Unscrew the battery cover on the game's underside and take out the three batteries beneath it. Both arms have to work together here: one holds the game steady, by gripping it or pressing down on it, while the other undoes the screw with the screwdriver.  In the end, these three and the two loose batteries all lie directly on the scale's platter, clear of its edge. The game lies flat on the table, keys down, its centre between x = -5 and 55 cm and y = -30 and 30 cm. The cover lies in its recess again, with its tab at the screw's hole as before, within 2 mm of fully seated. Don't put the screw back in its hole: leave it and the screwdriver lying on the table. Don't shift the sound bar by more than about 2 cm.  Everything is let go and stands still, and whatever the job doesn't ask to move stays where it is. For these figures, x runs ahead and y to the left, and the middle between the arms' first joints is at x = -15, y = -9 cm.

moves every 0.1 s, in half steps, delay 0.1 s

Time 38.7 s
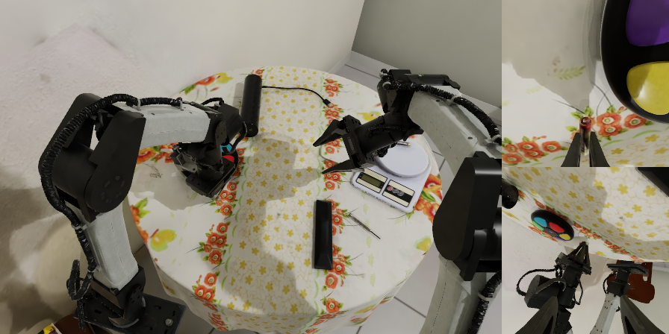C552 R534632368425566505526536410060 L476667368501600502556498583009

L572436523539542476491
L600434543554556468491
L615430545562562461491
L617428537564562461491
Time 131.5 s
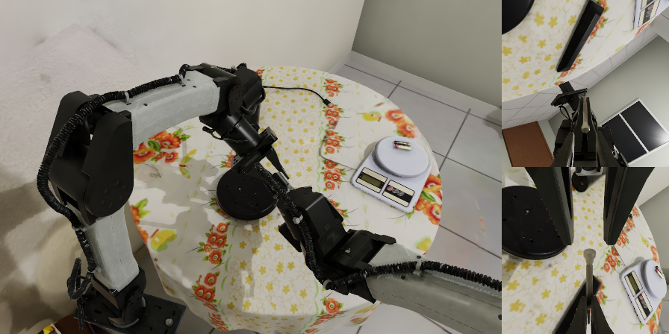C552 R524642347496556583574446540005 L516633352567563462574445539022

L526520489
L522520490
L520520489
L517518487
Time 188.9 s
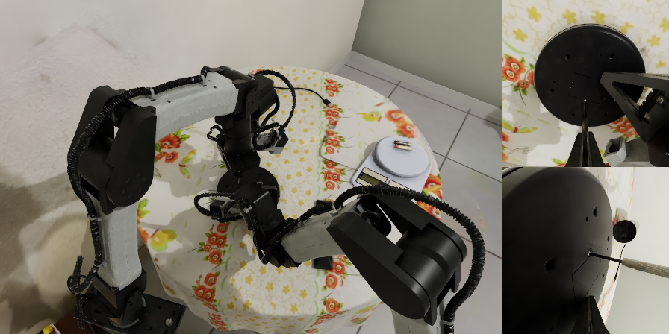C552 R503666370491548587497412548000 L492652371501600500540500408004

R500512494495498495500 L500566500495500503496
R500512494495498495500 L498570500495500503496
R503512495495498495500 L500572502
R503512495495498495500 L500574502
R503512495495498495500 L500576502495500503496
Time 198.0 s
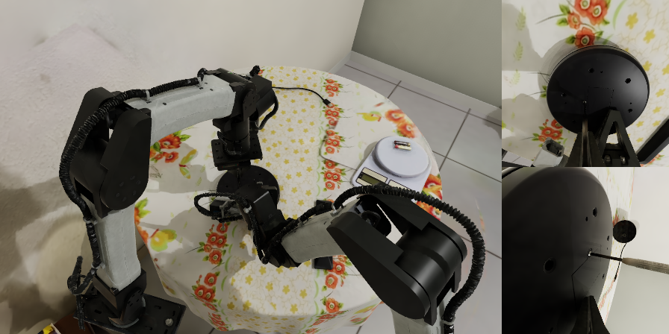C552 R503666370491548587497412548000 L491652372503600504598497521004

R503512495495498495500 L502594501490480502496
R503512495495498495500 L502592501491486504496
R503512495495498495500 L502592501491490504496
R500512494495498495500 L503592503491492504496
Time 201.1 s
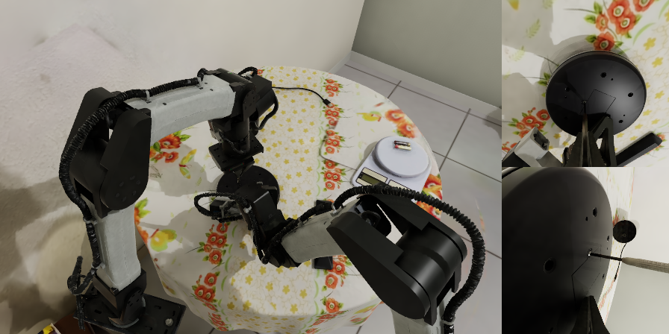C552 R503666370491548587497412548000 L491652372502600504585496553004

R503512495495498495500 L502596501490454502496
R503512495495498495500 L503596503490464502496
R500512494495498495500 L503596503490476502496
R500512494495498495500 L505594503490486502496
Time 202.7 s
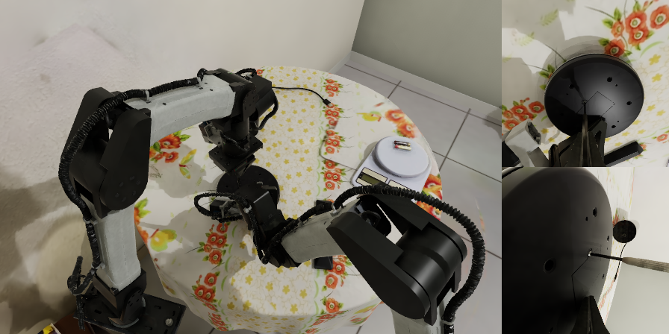C552 R503666370491548587497412548000 L491652372502600504571496571004

R500512494495498495500 L505596503490454502496
R503512495495498495500 L505596503490464502496
R503512495495498495500 L505594503490476502496
R503512495495498495500 L505594503490486502496
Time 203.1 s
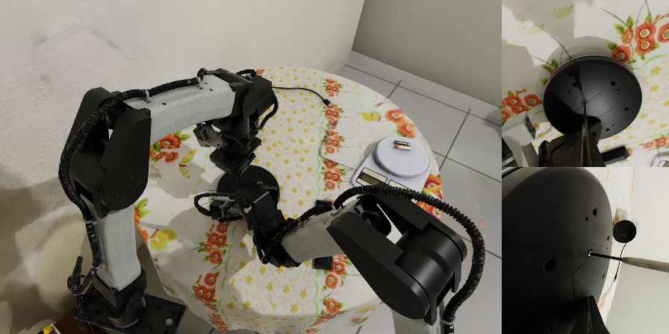C552 R503666370491548587497412548000 L491652372502600504558495581004

R500512494495498495500 L505594503490490502496
R500512494495498495500 L505594503490494502496
R500512494495498495500 L505594503490496502496
R503512495495498495500 L503594503491496504496
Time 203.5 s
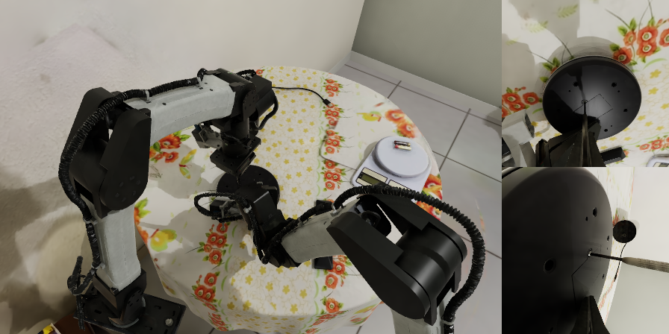C552 R503666370491548587497412548000 L491652371502600504555495583004

R503512495495498495500 L503594503491496504496
R503512495495498495500 L503596503490496502496
R500512494495498495500 L505596503490498502496
R500512494495498495500 L505596503490498502496
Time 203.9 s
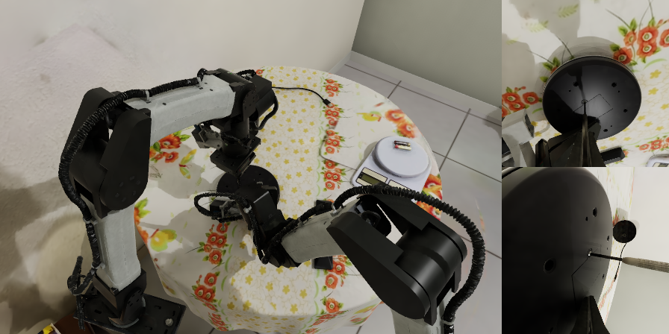C552 R503666370491548587497412548000 L491652371502600504555495583004

R500512494495498495500 L505596503490498502496
R503512495495498495500 L505596503491506504496
R503512495495498495500 L503598503491516504496
R503512495495498495500 L503598503491524504496
R500512494495498495500 L505598503491530504496
R500512494495498495500 L505598503490524502496
R500512494495498495500 L505598503490516502496
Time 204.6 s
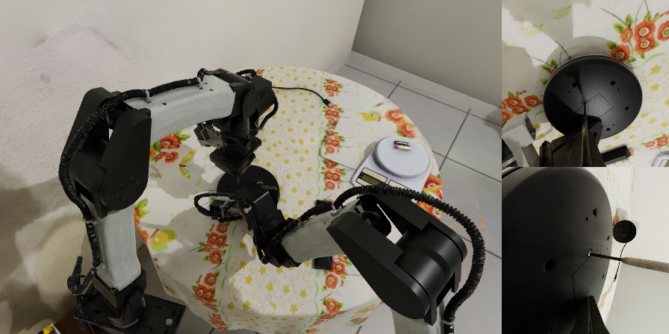C552 R503666370491548587497412548000 L491652372502600504562495579004

R503512495495498495500 L505598503490510502496
R503512495495498495500 L505598503491506504496
R503512495495498495500 L503600503491504504496
R500512494495498495500 L503600503491504504496
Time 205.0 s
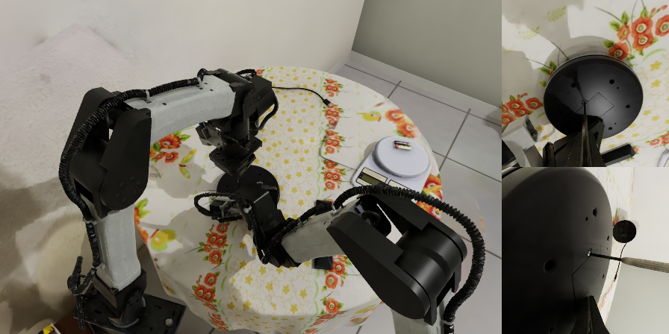C552 R503666370491548587497412548000 L491652372502600504565495576004

R500512494495498495500 L505600503490504502496
R500512494495498495500 L505600503490504502496
R503512495495498495500 L505600503490504502496
R503512495495498495500 L505600503490502502496
R503512495495498495500 L503598503491502504496
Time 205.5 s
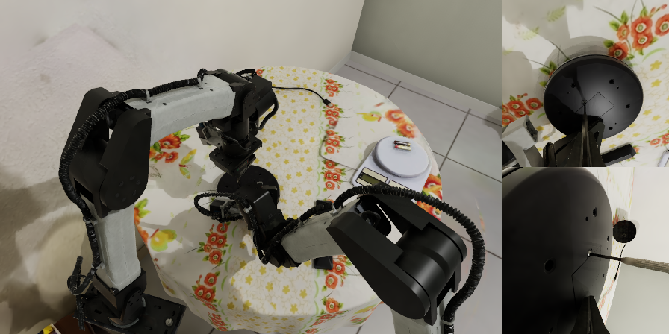C552 R503666370491548587497412548000 L491652372502600504565496576004

R500512494495498495500 L503598503491502504496
R500512494495498495500 L503596503491502504496
R500512494495498495500 L505592503490502502496
R503512495495498495500 L505590503490502502496
R503512495495498495500 L505586503490502502496
R503512495495498495500 L505582503490502502496
R500512494495498495500 L503580503491502504496
R500512494495498495500 L503578503491502504496
R500512494495498495500 L502576501491502504496
R503512495495498495500 L502574501491502504496
R503512495495498495500 L502570501491502504496
R503512495495498495500 L502562501491502504496
R500512494495498495500 L502556501491502504496
R500512494495498495500 L502548501491502504496
R500512494495498495500 L502546501489502505496
R503512495495498495500 L502546501491502504496
R503512495495498495500 L502546500490502502496
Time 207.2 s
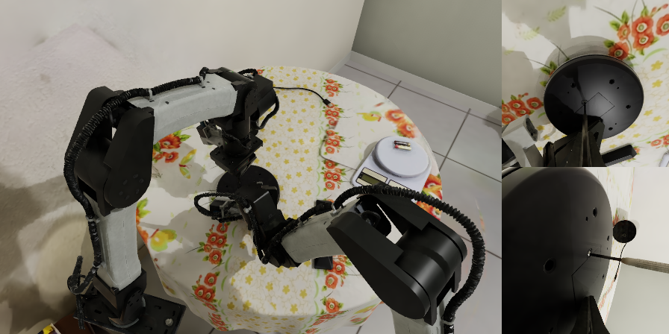C552 R503666370491548587497412548000 L491652372501600502565498576004

R503512495495498495500 L502546500492502502496
R500512494495498495500 L502546500492502502496
R500512494495498495500 L500546500492502502496
R500512494495498495500 L502546500492502502496
R503512495495498495500 L502546500492502502496
R503512495495498495500 L502546500492502502496
R503512495495498495500 L500538500492502502496
R500512494495498495500 L502532500492502502496
R500512494495498495500 L502524500492502502496
R500512494495498495500 L502516501492502502496
R503512495495498495500 L502510501492502502496
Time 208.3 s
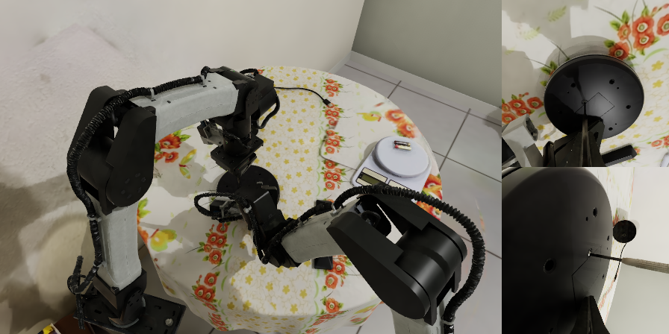C552 R503666370491548587497412548000 L491652372501600502565498576004

R503512495495498495500 L502502501494502501496
R503512495495498495500 L502498501
R500512494495498495500 L500492502
R500512494495498495500 L500490502
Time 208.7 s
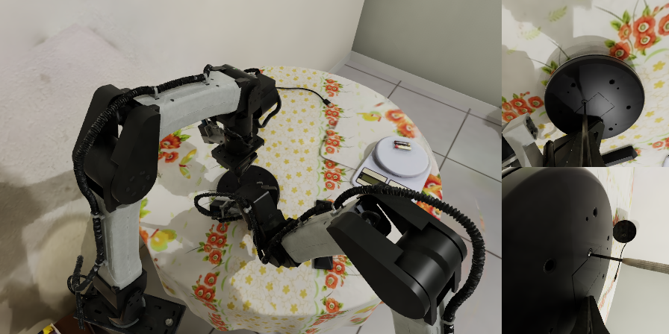C552 R503666370491548587497412548000 L491652372499600500565500576004

R500512494495498495500 L500486500
R503512495495498495500 L500484500
R503512495495498495500 L500482500
R501512496495498495500 L497482497
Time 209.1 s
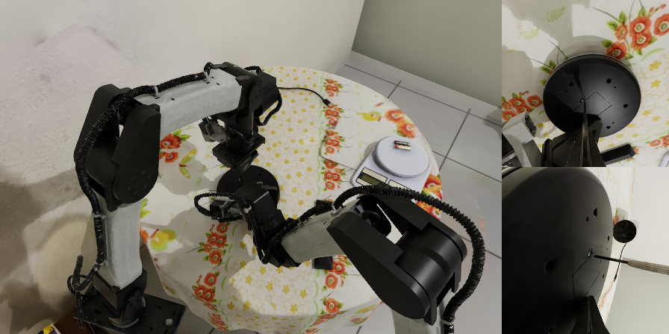C552 R503666370491548587497412548000 L492650373500600501565500576004

R500512494495498495500 L497482495
R500512494495498495500 L494484491
R501512496495498495500 L494482491
R503512495495498495500 L494478491
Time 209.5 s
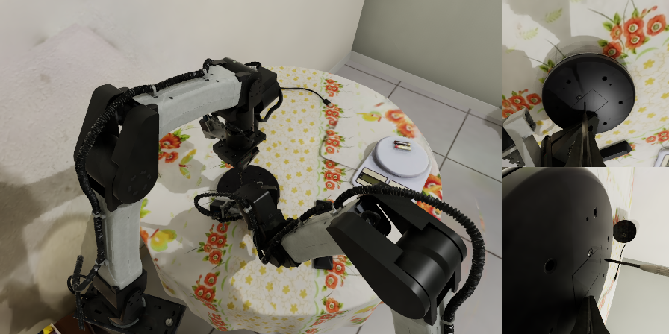C552 R503666370491548587497412548000 L492648373500600501565499576004

R503512495495498495500 L494474493
R500512494495498495500 L494470491
R500512494495498495500 L492470492494502501496
R500512494495498495500 L491478490494502501496
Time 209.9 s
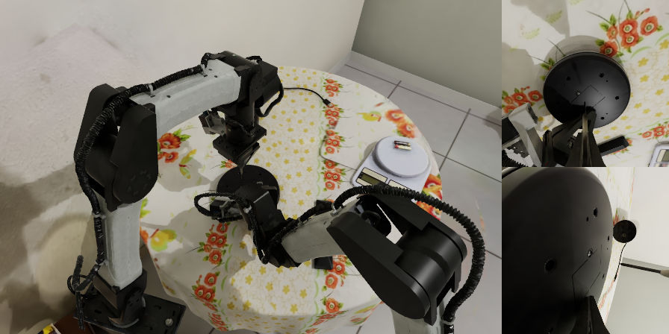C552 R503666370491548587497412548000 L493644374501600502565498576004

R503512495495498495500 L491486490494502501496
R503512495495498495500 L491494488492502502496
R503512495495498495500 L491494490494502501496
R500512494495498495500 L494494491494502501496
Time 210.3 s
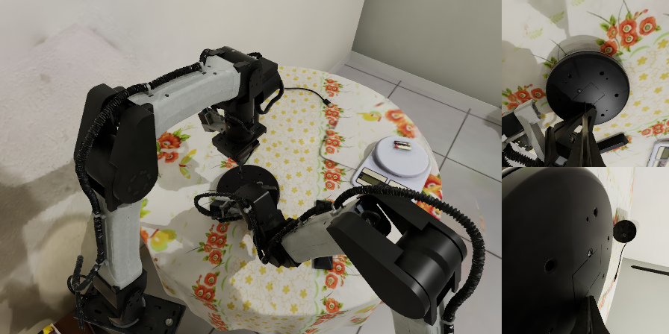C552 R503666370491548587497412548000 L492643373500600501565499576004

R500512494495498495500 L494496493
R500512494495498495500 L497498497
R503512495495498495500
R503512495495498495500
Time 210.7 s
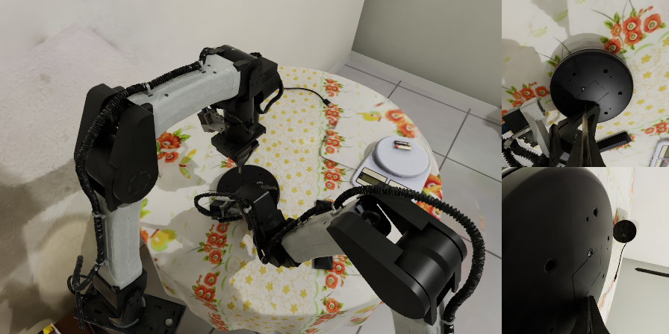C552 R503666370491548587497412548000 L492643372500600499566501575004

R503512495495498495500
R500512494495498495500
R500512494495498495500
R500512494495498495500 L500502500502532500496
R503512495495498495500 L498504500502566500496
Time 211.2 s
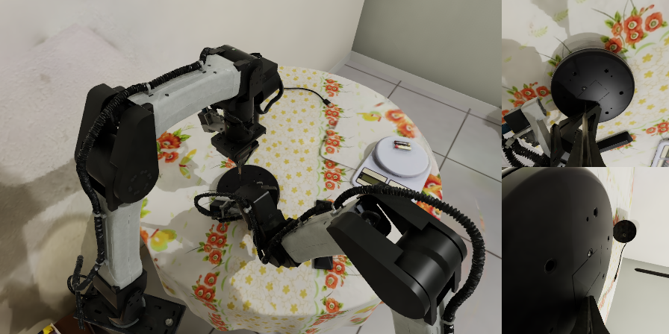C552 R503666370491548587497412548000 L492643372500600499569501573004

R503512495495498495500 L498506500502592500496
R501512496495498495500 L498508500502606500496
R500512494495498495500 L498510500502614500496
R500512494495498497500 L498514500504618499496
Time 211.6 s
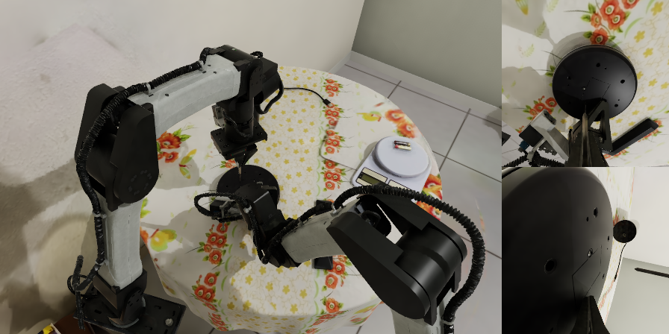C552 R503666370491548587497412548000 L492643372500600498591501541004

R501512496495498495500 L498516500504618499496
R503512495495498495500 L498516500504620499496
R501512496495498495500 L501510504505620497496
R500512494495498495500 L501510506507620496496
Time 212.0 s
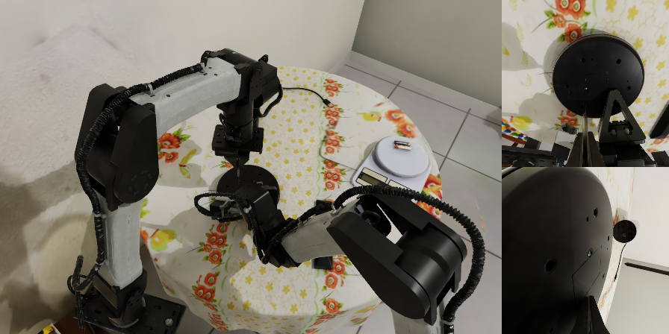C552 R503666370492548587497412548000 L492645371499600497598500479004

R500512494495498495500 L501510506507620494496
R501512496495498495500 L501508506507620494496
R503512495495498497500 L502506508509620494496
R503512495495498495500 L502504508509620494496
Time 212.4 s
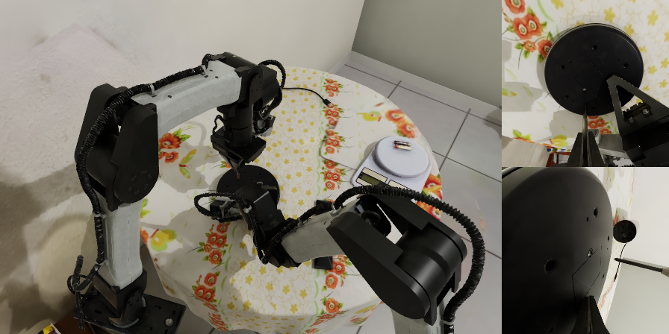C552 R503666370492548587497412548000 L491646371498600496575499434004

R500512494495498495500 L500506506509586494496
R500512494495498495500 L500506508509554494496
R500512494495498497500 L502508508509526494496
R503512495495498495500 L502506510509512494496
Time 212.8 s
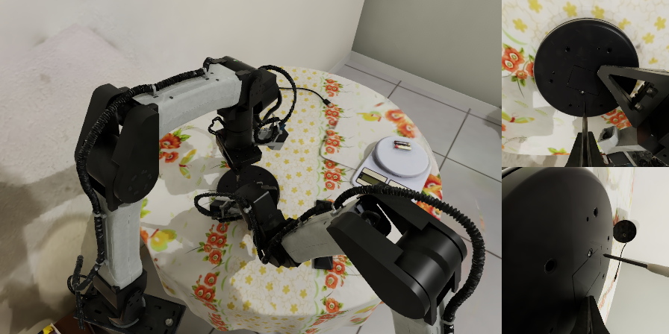C552 R503666370492548587497412548000 L491648370498600495543497410004

R501512496495498495500 L502506510509506494496
R500512494495498497500 L502506510509502494496
R500512494495498495500 L502504508509500494496
R501512496495498495500 L500502508509500494496
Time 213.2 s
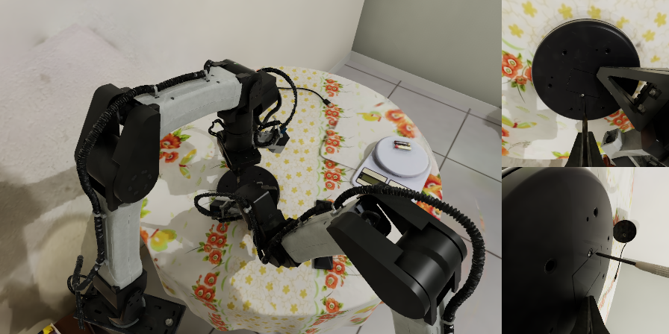C552 R503666370492548587497412548000 L492650371498600496539497408004

R501512496495498495500 L500498508509500494496
R503512495495498495500 L500496508509500494496
R500512494495498495500 L500494506509498494496
R500512494495498495500 L500494506509498494496
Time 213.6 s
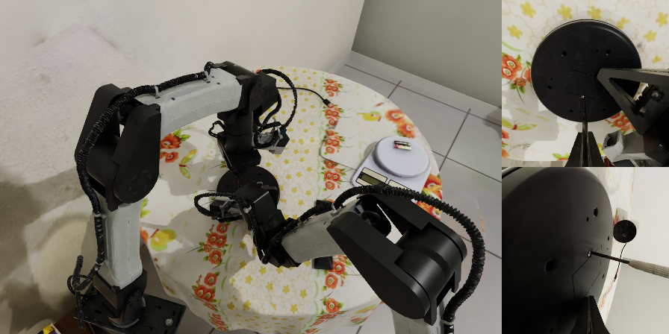C552 R503666370492548587497412548000 L492651371498600496539497408004

R500512494495498495500 L500492506507498496496
R503512495495498497500 L502490508507498496496
R503512495495498497500 L501492506
R503512495495498495500 L499498504
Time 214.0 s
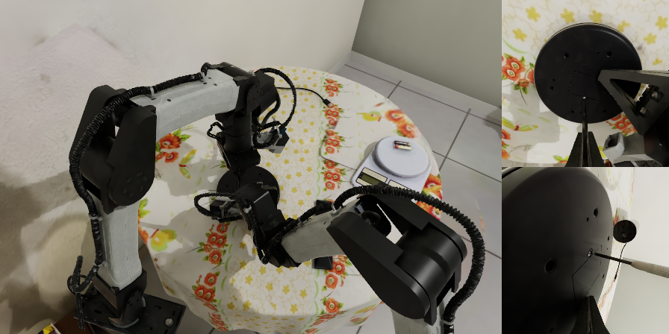C552 R503666370492548587497412548000 L492650371501600499539499408004

R500512494495498495500
R500512494495498497500
R500512494495498495500
R501512496495498495500
R500512494495498495500 L500502498
R503512495495498495500 L501502496
R501512496495498495500 L503502495
R501512496495498497500 L503500495
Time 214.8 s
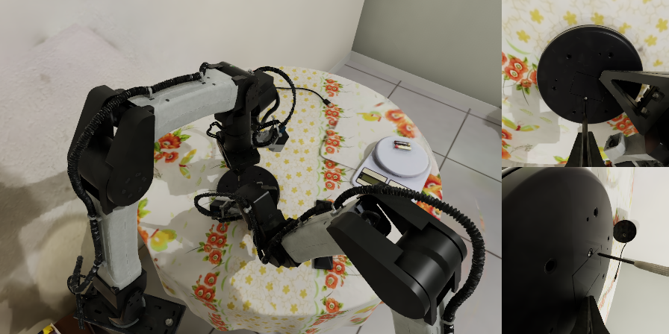C552 R503666370492548587497412548000 L492650372501600500539499408004

R500512494495498497500 L505500495
R500512494495498495500 L505500495
R500512494495498495500 L505500495
R501512496495498495500 L505498497
R503512495495498495500 L505498497
R503512495495498495500 L503498497
R500512494495498495500
R500512494495498497500
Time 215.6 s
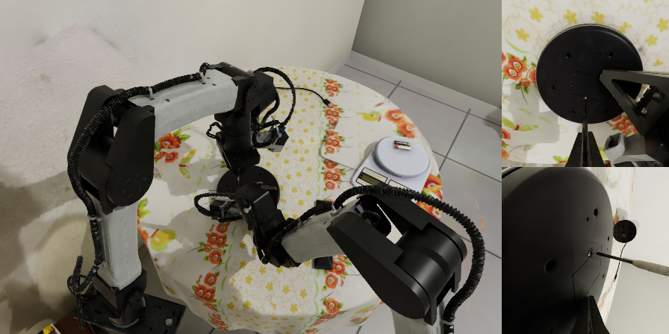C552 R503666370492548587497412548000 L492650371501600500540499408004

R500512494495498495500 L501500498
R503512495495498495500 L501502498
R503512495495498495500
R503512495495498497500 L501504498498502500496
R500512494495498497500 L501506498
R500512494495498495500 L501506498
R500512494495498495500 L500508498497502503496
R501512496495498495500 L500510498
R501512496495498495500 L501510498
R501512496495498497500 L501510498
R501512496495498497500 L501510498
R500512494495498495500 L500510498
R500512494495498497500 L500510498
R500512494495498495500 L500510498
R503512495495498497500 L500510498
R501512496495498497500 L500508498
R501512496495498495500 L500508500
R500512494495498495500 L500506500
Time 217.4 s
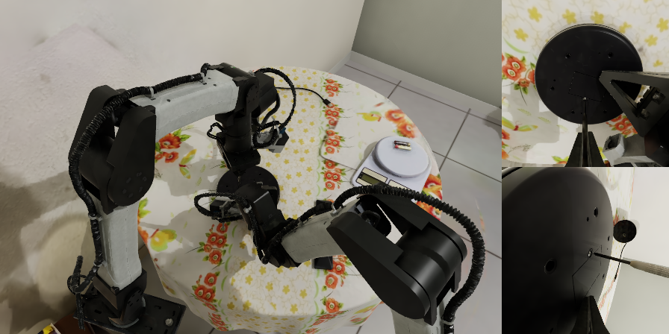C552 R503666370492548587497412548000 L492651371500600499540499408004

R500512494495498497500
R500512494495498497500
R501512496495498497500
R501512496495498495500
R500512494495498495500 L500494500
R500512494495498495500 L500492500
R501512496495498495500 L500490502501500498496
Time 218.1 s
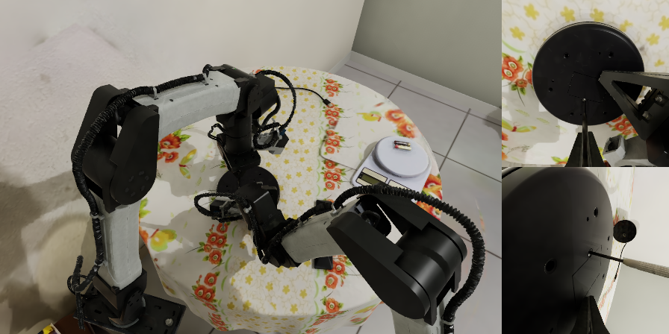C552 R503666370492548587497412548000 L492651371500600498540498408004

R503512495495498497500 L500490502
R501512496495498497500 L500490502
R500512494495498495500 L500488502503500497496
R500512494495498495500 L501488504
R500512494495498497500 L503488503
R503512495495498497500 L503488503
R501512496495498495500 L503488503
R500512494495498495500 L503488503
R500512494495498495500 L503488503
R501512496495498495500 L503488503
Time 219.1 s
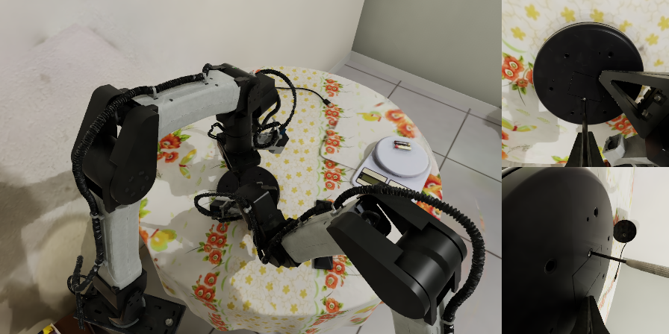C552 R503666370492548587497412548000 L492651371500600498540498408004

R503512495495498497500 L500490502
R501512496495498495500 L500492500
R500512494495498495500 L500494500
R500512494495498497500 L498494500
R501512496495498497500 L498494500
R501512496495498495500 L498494500
R500512494495498495500 L498494500
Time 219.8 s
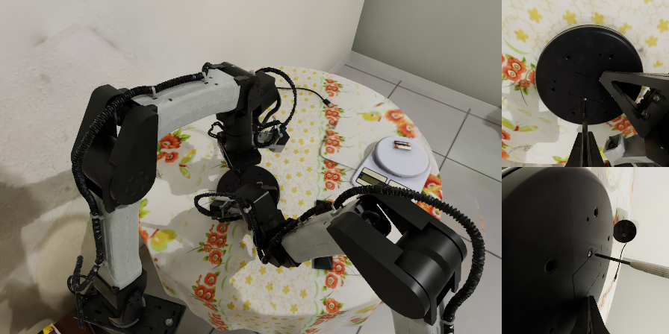C552 R503666370492548587497412548000 L492650372500600499540499408004

R500512494495498495500
R501512496495498497500
R503512495495498495500
R501512496495498495500
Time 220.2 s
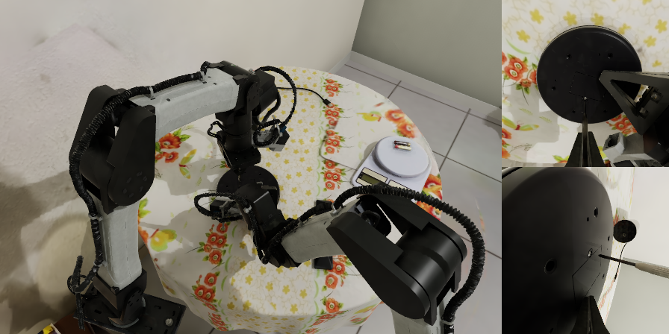C552 R503666370492548587497412548000 L492649372501600499539499408004

R500512494495498495500 L500502500
R500512494495498497500 L500504500
R501512496495498495500 L500506500
R501512496495498495500 L500508500
R500512494495498497500 L500508500
R500512494495498497500 L500510500498500500496
R501512496495498495500 L500512498
R501512496495498495500 L500514498
R501512496495498497500 L500514498497500503496
R500512494495498497500 L500516498
R500512494495498495500 L500516498
R500512494495498495500 L500516500
R501512496495498497500 L500516500
R503512495495498497500 L500516498
R501512496495498497500 L500516500
R500512494495498495500 L500516500
R500512494495498495500 L500516500
R500512494495498497500 L500512500
R501512496495498495500 L500508500
R501512496495498497500
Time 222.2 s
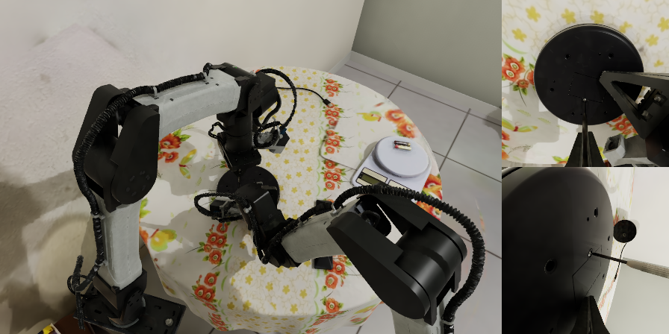C552 R503666370492548587497412548000 L492651372500600498540498408004

R501512496495498497500
R500512494495498497500
R500512494495498497500
R500512494495498495500 L500508502
R501512496495498495500 L500514500
R501512496495498497500 L500520500
R503512495495498495500 L502522501
R500512494495498495500 L500528500
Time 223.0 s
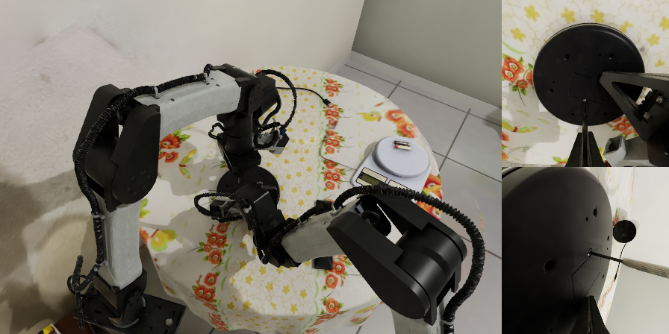C552 R503666370491548588497412548000 L492651371500600498540498408004

R500512494495498495500 L500534498
R500512494495498495500 L500540500
R503512495495498495500 L500546500
R503512495495498495500 L500550500
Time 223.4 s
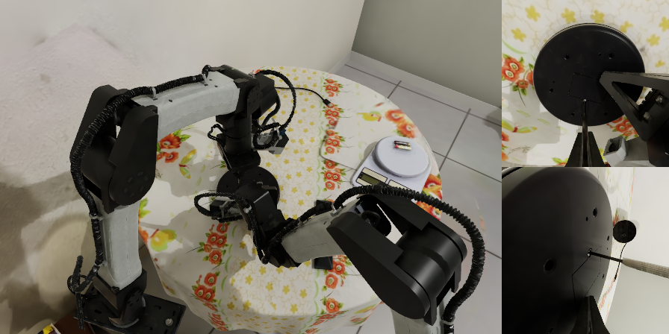C552 R503666370491548587497412548000 L492651371500600499539499408004

R503512495495498495500 L500554500
R500512494495498495500 L500560500
R500512494495498495500 L500562502
R500512494495498495500 L503564503
